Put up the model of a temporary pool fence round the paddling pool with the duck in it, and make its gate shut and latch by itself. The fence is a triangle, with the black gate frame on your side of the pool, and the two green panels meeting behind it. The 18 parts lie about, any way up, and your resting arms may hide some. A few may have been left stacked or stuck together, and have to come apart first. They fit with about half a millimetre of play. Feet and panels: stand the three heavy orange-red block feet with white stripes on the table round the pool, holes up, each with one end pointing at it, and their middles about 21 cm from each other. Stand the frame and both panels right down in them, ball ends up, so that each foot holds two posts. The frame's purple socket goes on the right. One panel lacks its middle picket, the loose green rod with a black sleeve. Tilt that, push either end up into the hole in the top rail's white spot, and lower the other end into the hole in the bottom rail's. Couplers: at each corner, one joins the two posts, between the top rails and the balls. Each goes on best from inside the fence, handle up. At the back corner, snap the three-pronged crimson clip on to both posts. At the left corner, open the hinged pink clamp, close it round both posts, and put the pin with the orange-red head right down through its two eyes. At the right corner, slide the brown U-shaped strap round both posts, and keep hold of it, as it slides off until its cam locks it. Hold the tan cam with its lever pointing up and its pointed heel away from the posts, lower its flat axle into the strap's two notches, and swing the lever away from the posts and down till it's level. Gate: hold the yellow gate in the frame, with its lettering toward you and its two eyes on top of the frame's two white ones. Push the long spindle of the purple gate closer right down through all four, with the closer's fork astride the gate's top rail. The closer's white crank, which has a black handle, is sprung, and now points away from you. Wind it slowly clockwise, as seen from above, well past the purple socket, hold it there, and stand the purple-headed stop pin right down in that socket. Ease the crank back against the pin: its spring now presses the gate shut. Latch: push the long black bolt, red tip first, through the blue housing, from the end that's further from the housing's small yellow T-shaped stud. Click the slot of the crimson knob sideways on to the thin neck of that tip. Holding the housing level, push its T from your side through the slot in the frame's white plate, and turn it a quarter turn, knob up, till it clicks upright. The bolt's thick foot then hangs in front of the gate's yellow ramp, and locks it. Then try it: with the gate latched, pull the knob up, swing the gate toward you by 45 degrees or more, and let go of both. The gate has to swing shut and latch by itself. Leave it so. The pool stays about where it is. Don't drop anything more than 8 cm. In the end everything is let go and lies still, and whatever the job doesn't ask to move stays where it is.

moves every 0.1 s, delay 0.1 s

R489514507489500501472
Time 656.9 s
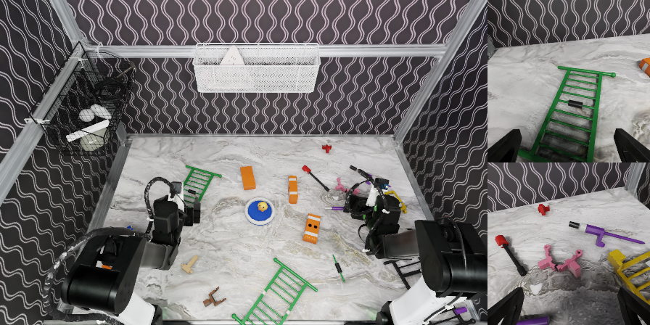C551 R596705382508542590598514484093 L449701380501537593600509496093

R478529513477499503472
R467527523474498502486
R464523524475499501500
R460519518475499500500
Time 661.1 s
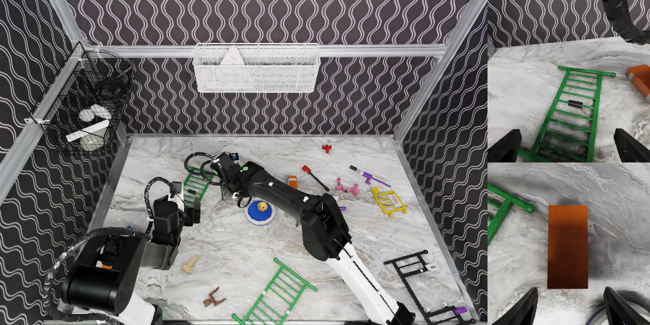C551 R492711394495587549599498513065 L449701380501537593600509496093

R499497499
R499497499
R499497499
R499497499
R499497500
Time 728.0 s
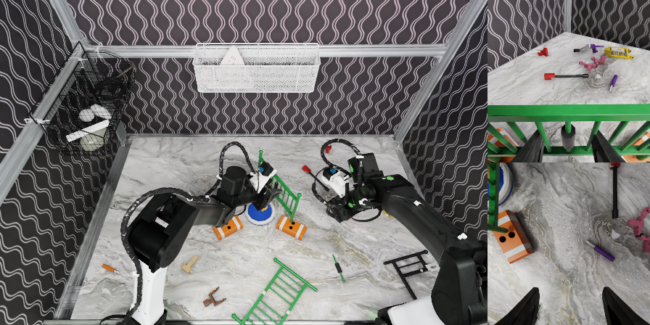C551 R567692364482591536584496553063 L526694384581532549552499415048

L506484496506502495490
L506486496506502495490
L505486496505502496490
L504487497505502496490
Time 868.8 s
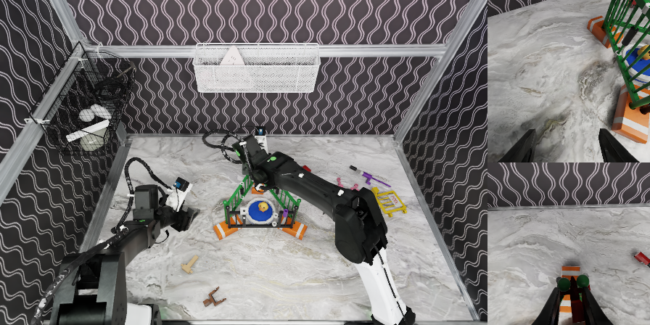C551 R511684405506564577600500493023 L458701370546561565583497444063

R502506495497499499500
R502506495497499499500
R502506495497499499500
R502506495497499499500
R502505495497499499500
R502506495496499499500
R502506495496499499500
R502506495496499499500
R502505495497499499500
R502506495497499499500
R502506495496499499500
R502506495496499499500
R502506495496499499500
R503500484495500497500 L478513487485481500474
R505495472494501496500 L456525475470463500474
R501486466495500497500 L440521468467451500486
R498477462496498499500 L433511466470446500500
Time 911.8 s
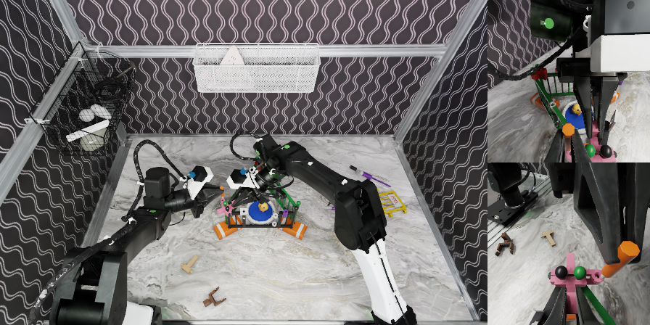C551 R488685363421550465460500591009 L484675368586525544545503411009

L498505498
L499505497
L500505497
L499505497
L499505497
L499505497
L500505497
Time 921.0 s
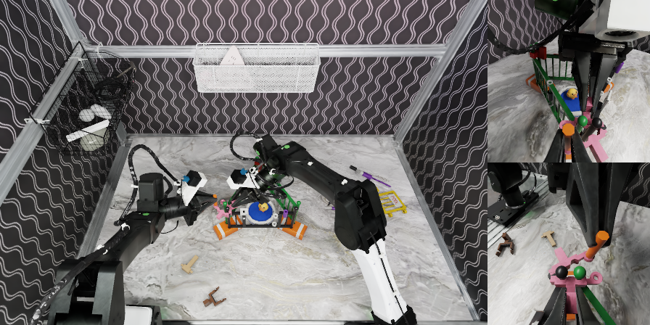C551 R488685363421550465459500591009 L478680362583533544549492413009

R501498502 L501484498514504498492
R501499502 L505487502513505498492
R501499502 L507491504510504498492
R500499501 L510491507508504499492
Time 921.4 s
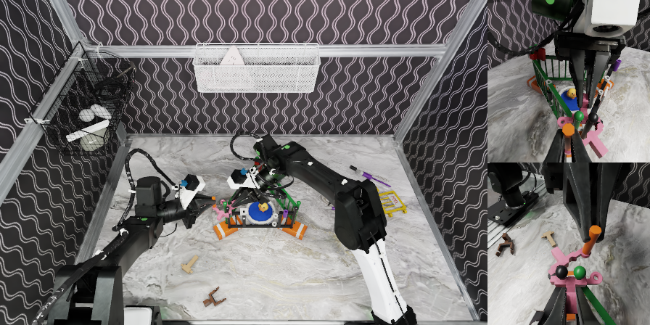C551 R488685363421549465459500591009 L478680362584530545548496412009

L510491509507503499492
L511490509506502499492
L511490508505502499492
L511491506503502499492
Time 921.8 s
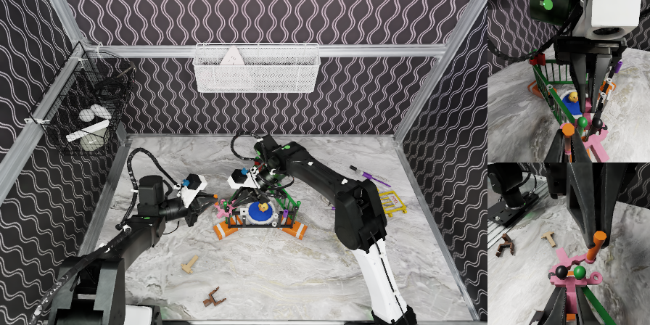C551 R488685363420549465459500591009 L480680364585528545547499412009

L512492505
L510491503501502499492
L508490501
L504488499
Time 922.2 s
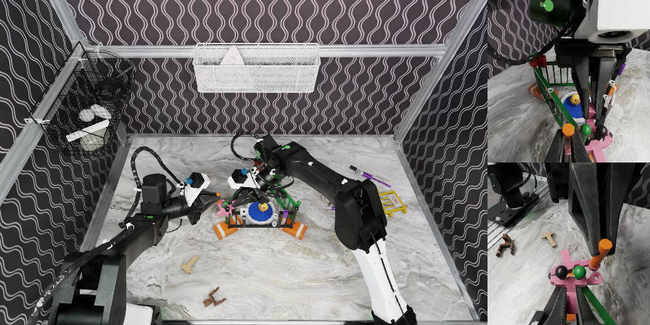C551 R488685363420549465459500591009 L481680365585528545547500412009

L501486498500502499492
L500480499
L499473500503501499492
L502470501505502498492
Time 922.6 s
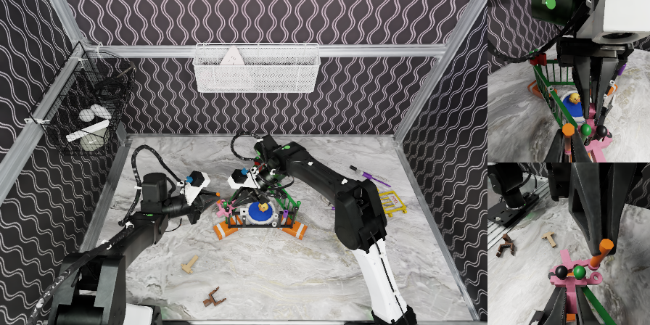C551 R488685363420549464459500591009 L480680365584531545548496412009

L506467503507503498492
L510465506510504498492
L511464509511505497492
L512464509512505497492
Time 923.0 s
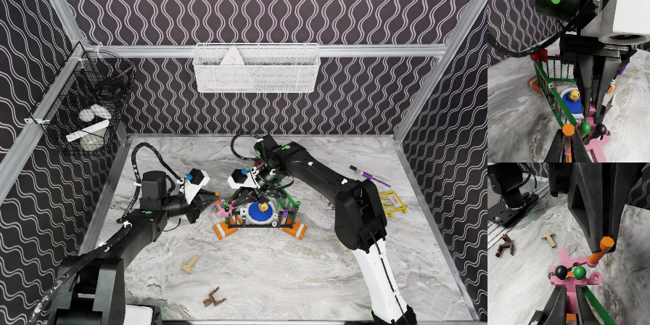C551 R488685363420548465459499591009 L480679365583534545550493413009

L512468507513505496492
L510471506513505496492
L510471505513505496492
L509474504513505497492
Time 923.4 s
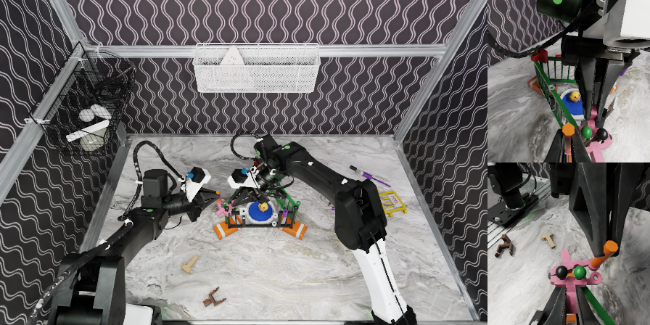C551 R488685363420548465459499591009 L481679366583534545550493414009

L509477503512505497492
L508479503512505497492
L508479503511505497492
L508479503511505497492
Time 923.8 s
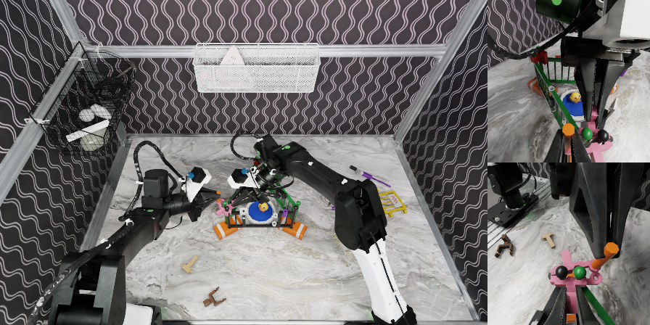C551 R488685363420548465459499591009 L481679366583533545549494413009

L507479502510505497492
L507478502510505497492
L507478502510504497492
L507478502510504497492
L507479502510504497492
L507479502510504497492
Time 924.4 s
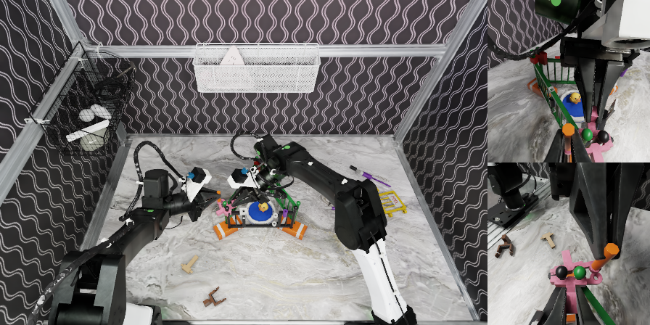C551 R488685363420548465459499591009 L481679366583533545549494413009

L506480502509504497492
L505482502508504498492
R500502500 L504483501507503498492
R500503499 L504485501506503498492
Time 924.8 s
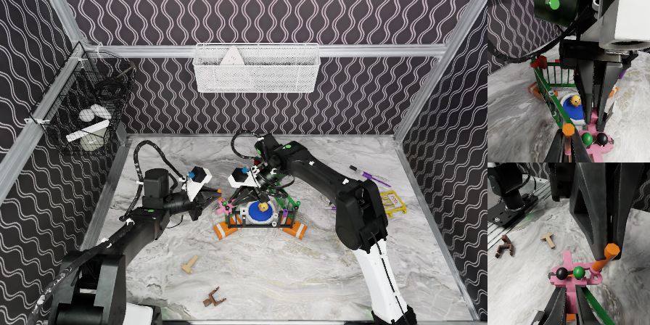C551 R488684363419548465460499592009 L482678367584531545548496412009

R500504499 L503486501506503498492
R500505499 L503488501505502499492
R499505498 L503489501504502499492
R499504498 L502490501503502499492
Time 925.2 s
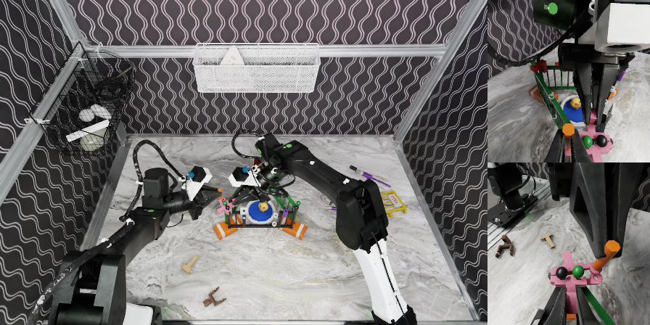C551 R489684364419548466460499592009 L482677367585529544547498412009

R499504498 L502491501503501499492
R498504498 L501494500
R500504500 L496505501498497501492
R502504502 L490513504495494503492
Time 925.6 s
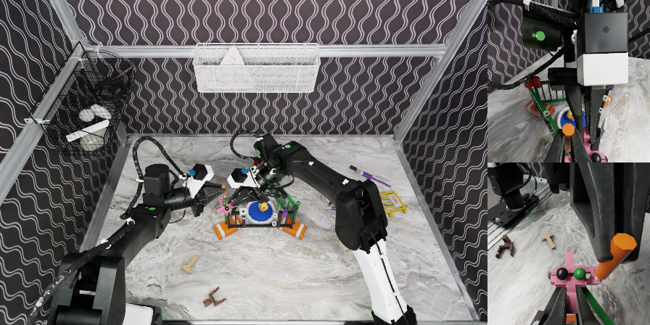C551 R488684363420548465459498591009 L485670365589523540540503409009

R502504501 L491515505495494503492
R502504501 L492515504495494503492
R502504501 L493513504496494503492
R502504501 L494512503496496502492
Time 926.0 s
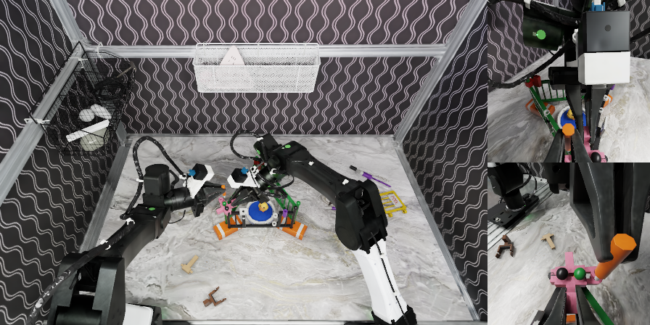C551 R488684363420548465459498591009 L485672366588525542542502409009

R502504501 L495510501497497502492
R501504501 L497506501
R501504501 L499504500
R501503501 L500502500
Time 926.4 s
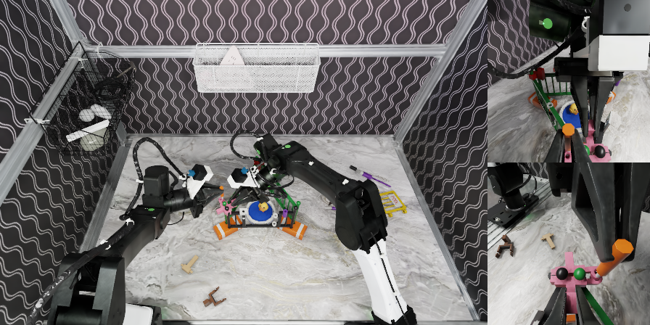C551 R488684363420548465459498591009 L484673367586527543545500411009

R501503501 L500502500
R501503501
R501503501
R501502501
R501502501
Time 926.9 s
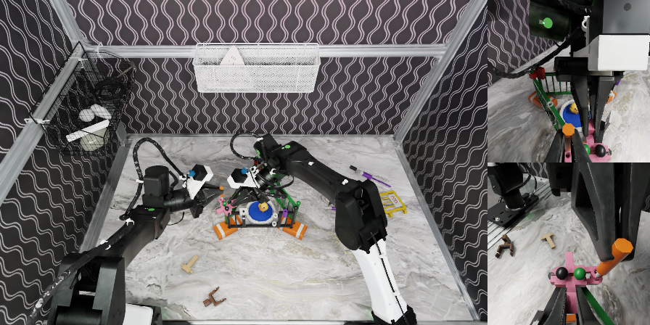C551 R488684363420548465459499591009 L483674367586527543545500411009

hold
hold
hold
hold
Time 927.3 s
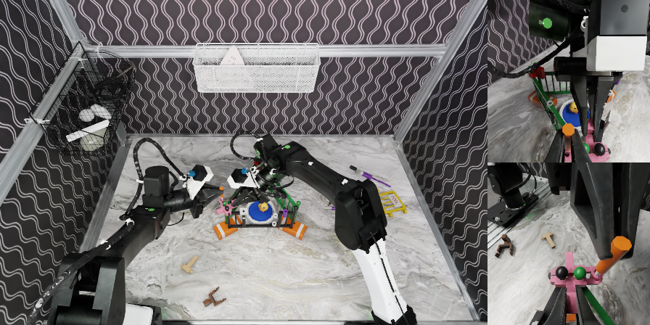C551 R488685363420549465459499591009 L483674366586528543545500411009

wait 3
R498499499 L499495498
R497499497501500501491 L498492496500501499492
R497499498 L494492492
R497499498 L491492488
R497497498 L490489486503502499492
R498497497 L490489485505502499492
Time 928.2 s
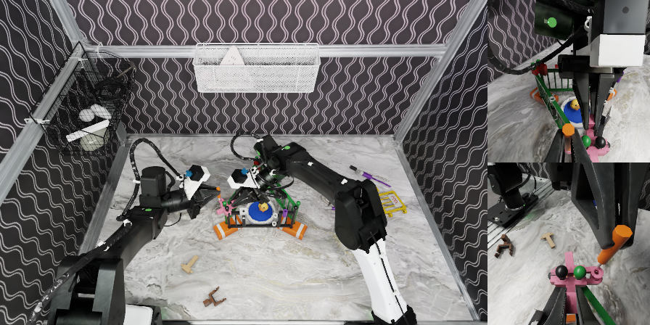C551 R488685363420548465459499591009 L480674366585528545547500412009

R498497498 L493495487505502499492
R498497497 L497501489504502499492
R498497497 L500507492502502499492
R498497497 L501509496502501499492
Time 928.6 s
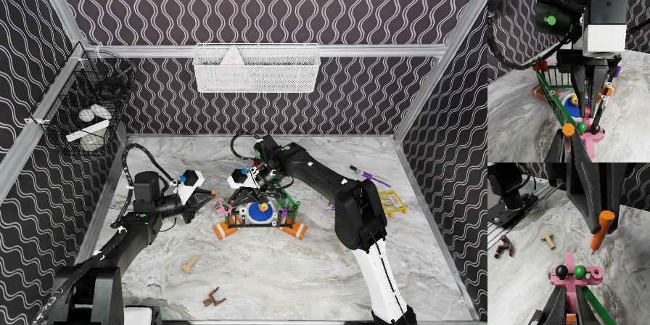C551 R488685363419547465460499592009 L478676363585528545547500412009

R498498497 L505504501502502499492
R499498498 L509501504502502499492
R499498498 L511497506502502498492
R499498498 L511494506502501499492
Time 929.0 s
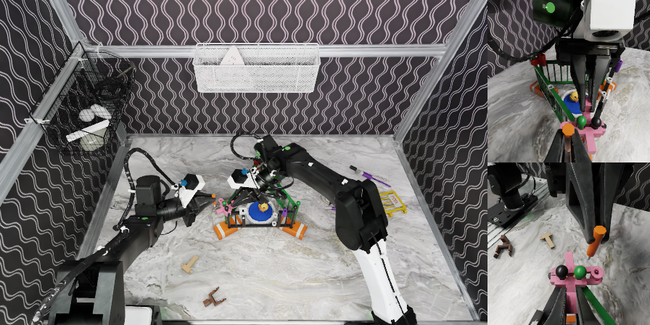C551 R488685363419548465460499592009 L478679363585528545547500412009

R499498498 L511493506
R499498498 L510493507
R499498498 L509492507501501499492
R499498498 L509491507
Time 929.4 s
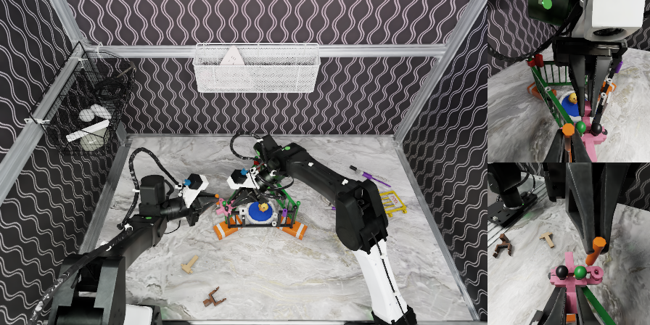C551 R488685363420549466460498592009 L480680364585528544546499411009

R499498498 L506488505
R499498498 L504487503502501499492
R499498498 L501484502501500499492
R499498499 L499482501
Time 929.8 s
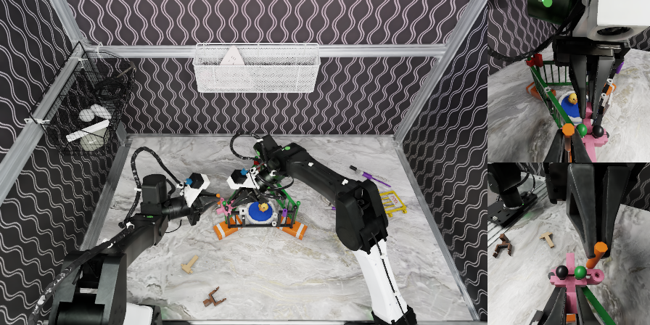C551 R488685363420549466460498592009 L481680364585528544546498411009

R499498499 L498475502502500499492
R499498499 L499469502504500499492
R499498499 L499471502504500499492
R499498499 L503476502504501499492
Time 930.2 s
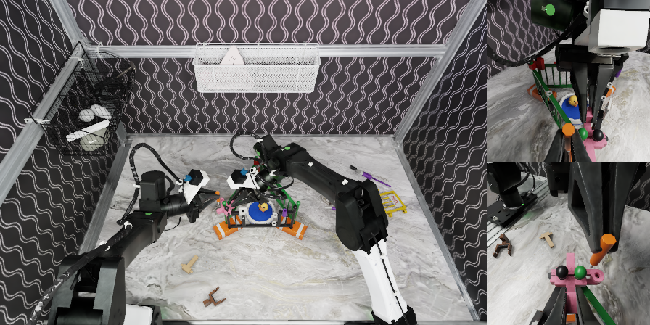C551 R488685363420549466460498592009 L480676365585528544546499411009

R499498499 L506481503
R499498499 L509483505503501499492
R499498499 L510483507503502499492
R499498499 L508486506503501499492
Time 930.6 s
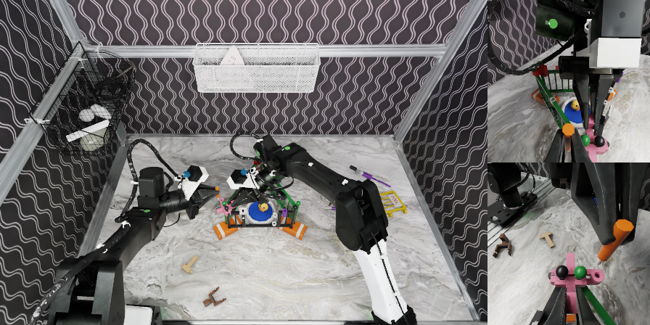C551 R488685363420549466460498592009 L481673366585527545546501411009

R499498499 L507491505
L505496503
L505499502
L504502501500500499492
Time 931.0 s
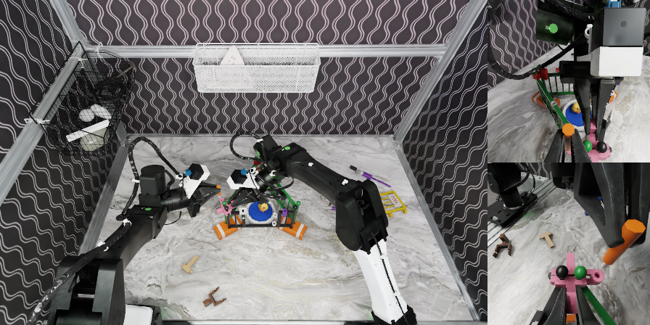C551 R488685363420549466460498592009 L481673367586526545546502411009

L504503500
L504502500
L504500500
L504499499
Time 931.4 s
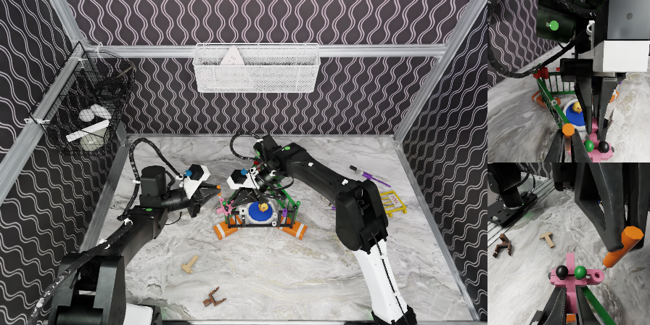C551 R488685363420549466460498592009 L481674367586526545546501411009

L504499499
L504499499
L504499500
L502499500
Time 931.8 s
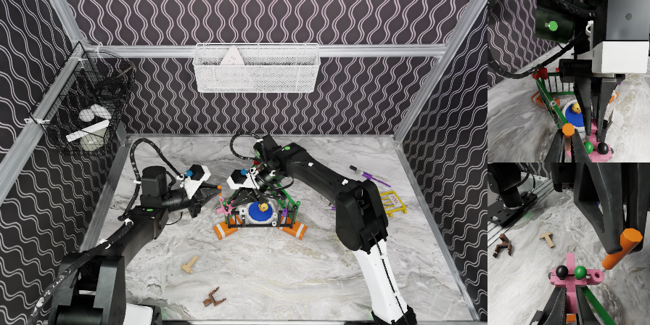C551 R488685363420549466460498592009 L482674367586526544546501411009

hold
hold
hold
L501501499
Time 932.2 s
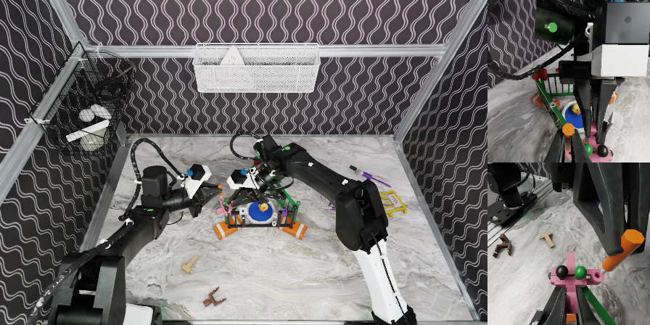C551 R488685363420549466460498592009 L482673367586526545546501411009

L502502498501500501492
L502503498
L501502499
L499501501
L498501503
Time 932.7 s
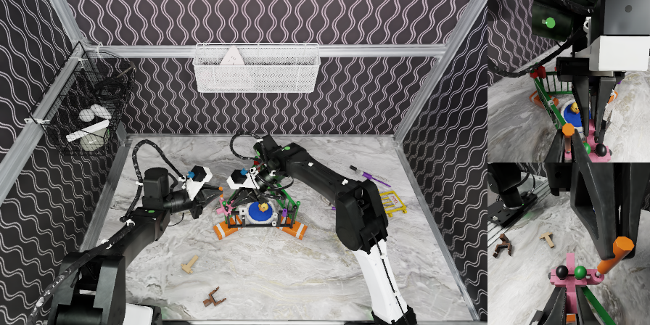C551 R488685363420549466460498592009 L483675367586526545546501411009

L499502502
L501503500
L500503500
L498504500
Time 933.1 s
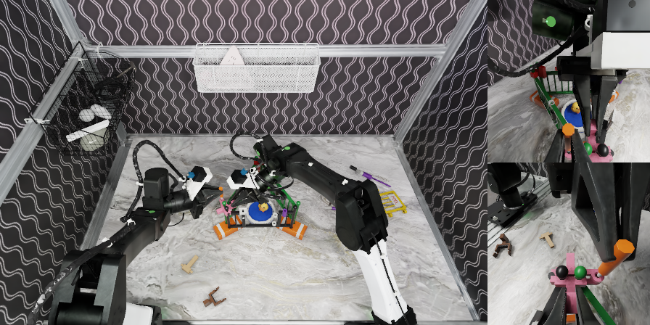C551 R488685363420549466460498592009 L483676367585526545546501411009

L498502501
L498501501
L499500500
hold
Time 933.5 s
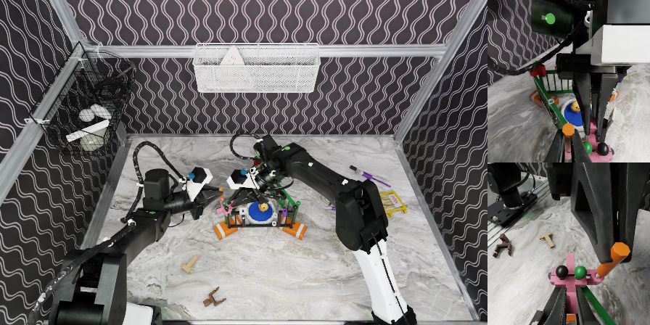C551 R488685363420549466460498592009 L483676367585526545546501411009

L501500500
L504499500502501500492
L502500501
L500502503502500500492
L501504501
L503506499
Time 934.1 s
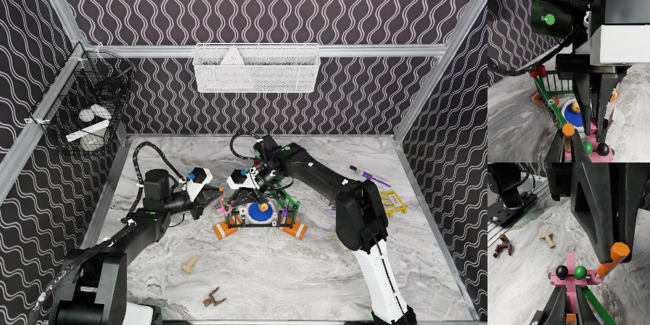C551 R488685363420549466460499592009 L483676367586525545546502411009

L501507501
L499509502
L499511502
L498513502497499501492
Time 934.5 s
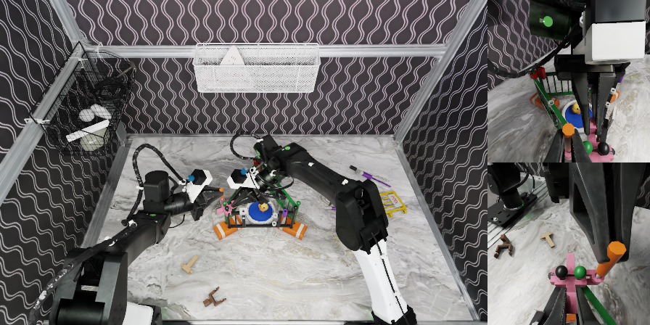C551 R488685363420549466461500592009 L483676367586524545545504411009

L498514501496498501492
L498515501495498502492
L499515501495498502492
L499511502496498502492
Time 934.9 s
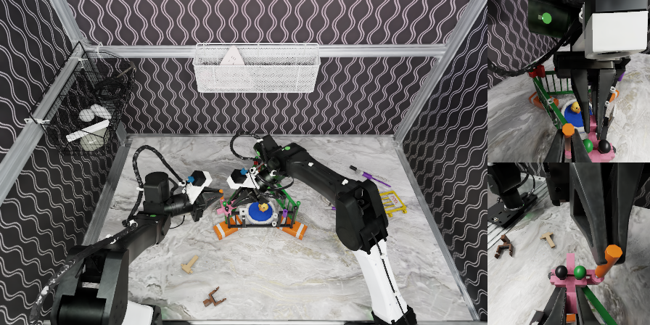C551 R488685363420549466460500592009 L483678366586524544545503411009

L499505501
L499504501
L499503501
L499503501
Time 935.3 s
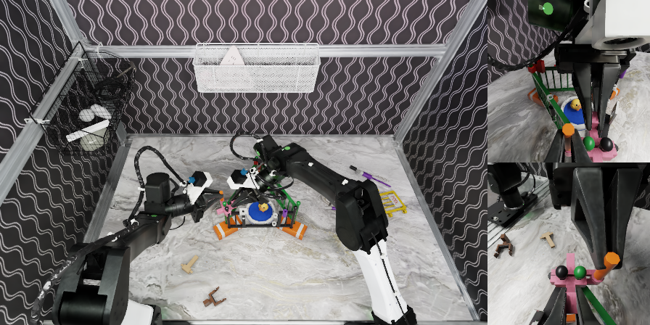C551 R488685363420549466460499592009 L483680367586525544545502411008

L499503500
L499503500
L499503500
L499503500
L499502500
L499502500
L499502500
L499502500
L499502501
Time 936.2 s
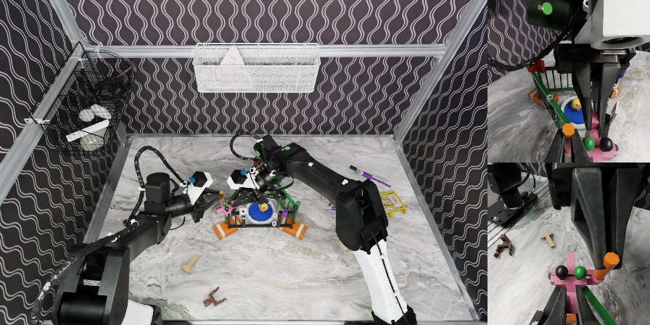C551 R488685363420549466460499592009 L483680367586526544545502411008

R500499501500500500515 L500501501499499500514
R500499501500500500515 L500499501500500499508
R500500501500500500512 L500499501500500499505
R508507510501503496500 L502493499503502498500
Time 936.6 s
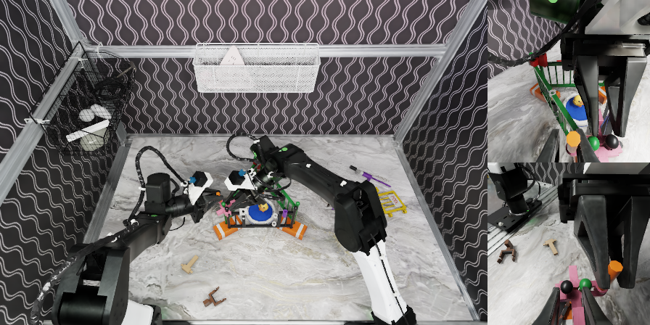C551 R485682360419545462457497590023 L482682367584529546548500413016

R509512511501504495500 L503492499504503498500
R509513511501504495500 L503491499504503497500
R509513511501504495500 L503490499505503497500
R508513509500503495500 L504490499505504497500
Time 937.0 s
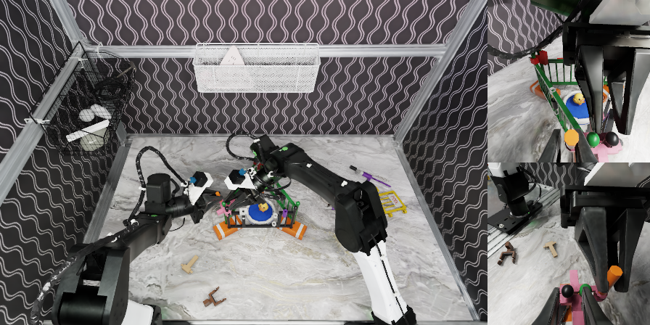C551 R485682360419545463457497590023 L482682367583530547549500413016

R506512507500503495500 L504490499505504497500
R505510505500502496500 L503491499504504497500
R503509503499501497500 L503493498503503498500
R502507501 L502495498501502498500
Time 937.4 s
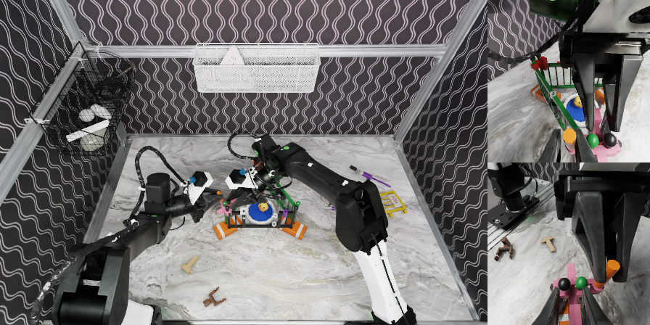C551 R487683362419548465459496591023 L483680367585527546547502412016

R501506500 L502498499
R500505500
R499504500
R499504500
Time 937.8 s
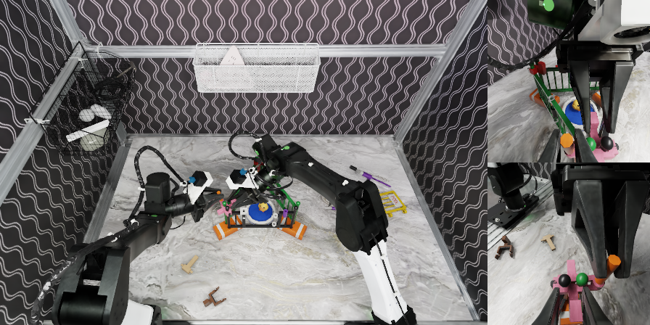C551 R487684362420548465459498591023 L483679367586525545546503411016

hold
hold
R499498501
R499498501
R499498500
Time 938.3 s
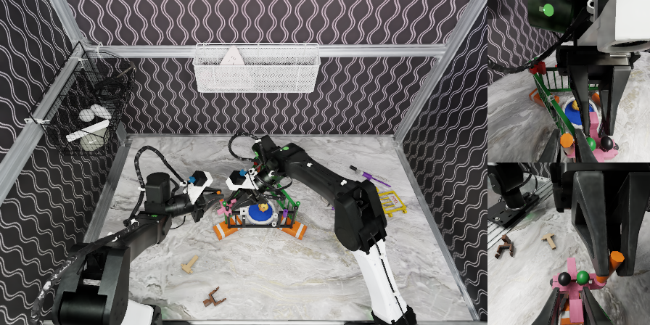C551 R487685362420549465459498591023 L483679367586525545546502411016

hold
hold
R508497498498500499500 L494503490497502500540
R517495496496499498500 L488506480494505500540
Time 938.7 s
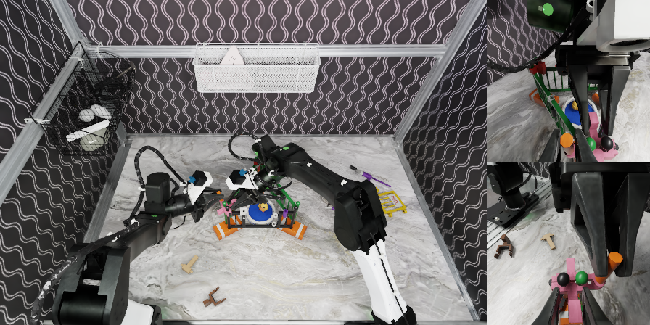C551 R487685362420549464458498591023 L483680367586525545546502411025

R522491499496499498500 L478510479489500503527
R523486502 L468510483488494505507
R520490514500504496500 L470511485485489509500
R517498523501508492500 L475513485483487512500
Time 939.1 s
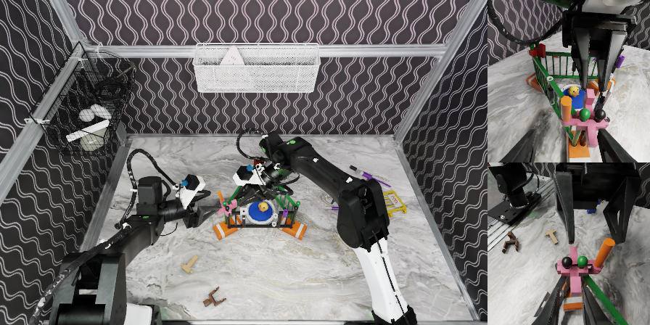C551 R493682364421550465459500591023 L476683363584532544549493413061

R528492524501518486500 L483515482480487515500
R540483521500527482500 L485515480480487518500
R556467507499535481500 L481519473477486523500
R564446498502539484500 L476524465474485528500
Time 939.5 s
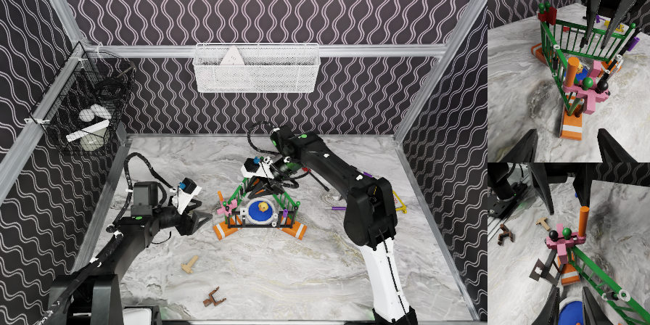C551 R502682370423559476475507597023 L471688358573551546561484422061

R559443487504534490500 L469526454473485532500
R551453480503528495500 L464526446474485536500
R531478487501518497500 L457527438475487538500
R515495496499511497500 L452527434476488539500
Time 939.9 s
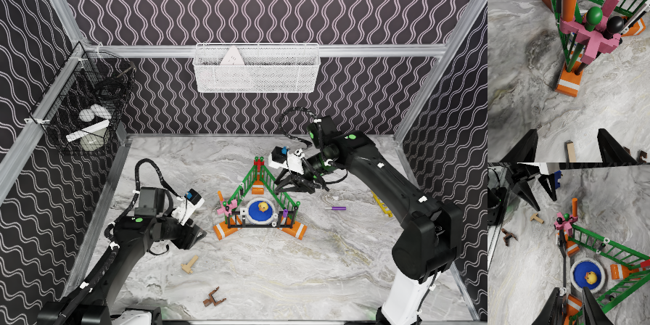C551 R521665364426567501506505600023 L465696345548579537573486434061

R504502503500506498500 L461520453487491531500
R502504503500504499500 L474514471497495523500
R501503502 L483525474495498516500
R501501502 L487537473490499512500
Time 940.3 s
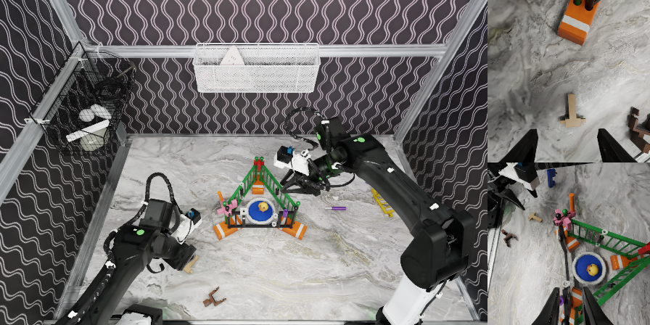C551 R523665363427568504512507599023 L457703332522593529579501438061

R501499502 L489530479490499508500
R501497501 L492515490495499506500
R500496500 L496500501501499503500
R500496499 L497497502502499502500
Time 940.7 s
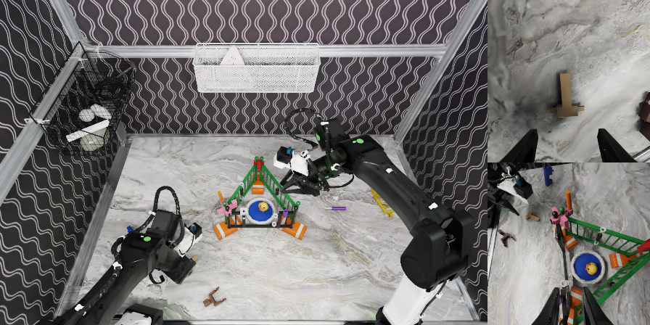C551 R523666364427569505514507599023 L455711326516597520579499439061

R500496499 L497497501
R501497499 L497498500
L498498500
L499498500
